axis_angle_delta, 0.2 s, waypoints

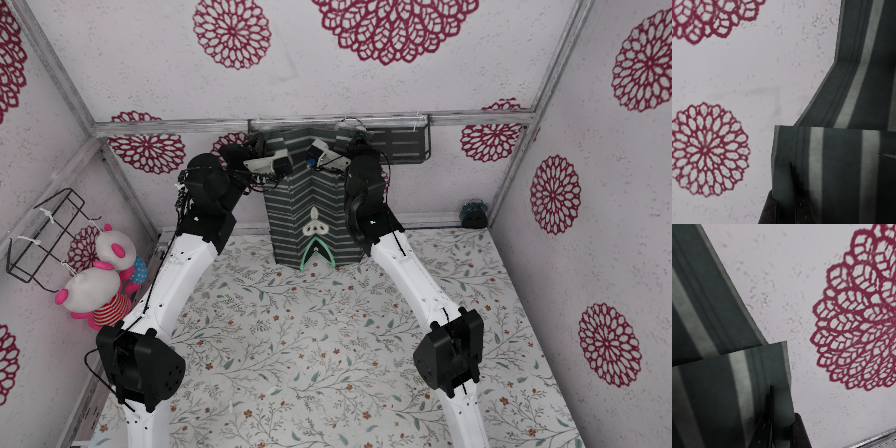R 608 -108 461, 97 -8 22, -23 -23 94, 11. L 606 112 467, 91 -36 21, 12 -25 -96, 11. Camera -61 -44 887, 69 -1 -72, -3 -100 -2

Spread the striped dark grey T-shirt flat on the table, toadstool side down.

right position: -1.1 0.0 -0.3; rotation: -0.12 -0.69 0.72 0.3; gripper: 0.0
left position: -1.1 0.0 -0.2; rotation: 0.20 0.86 0.46 0.3; gripper: 0.0
